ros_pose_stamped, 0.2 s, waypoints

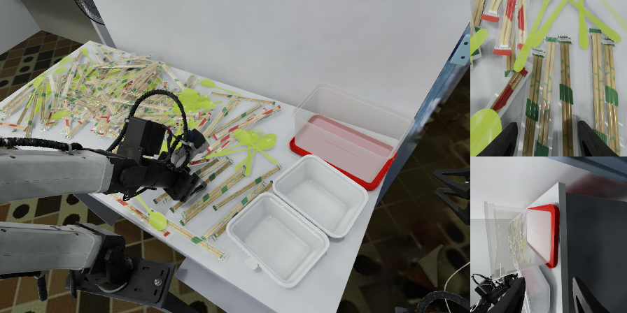R 266 -294 72, 63 64 -44, -20 -41 -89, 49. L 241 222 20, 47 -33 -82, -58 -82 0, 60. Camera -82 -5 583, 57 20 -80, 20 -97 -10
right_pose: {position: {x: 0.2664, y: -0.2937, z: 0.0717}, orientation: {x: -0.807, y: 0.261, z: -0.237, w: 0.474}}
right_gripper: {position: 0.0491}
left_pose: {position: {x: 0.2415, y: 0.2221, z: 0.0198}, orientation: {x: 0.908, y: -0.288, z: 0.289, w: 0.092}}
left_gripper: {position: 0.0598}

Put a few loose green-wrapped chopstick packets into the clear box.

right_pose: {position: {x: 0.2663, y: -0.2936, z: 0.0716}, orientation: {x: -0.807, y: 0.260, z: -0.237, w: 0.475}}
right_gripper: {position: 0.0498}
left_pose: {position: {x: 0.2425, y: 0.2206, z: 0.0107}, orientation: {x: 0.909, y: -0.288, z: 0.288, w: 0.091}}
left_gripper: {position: 0.0602}
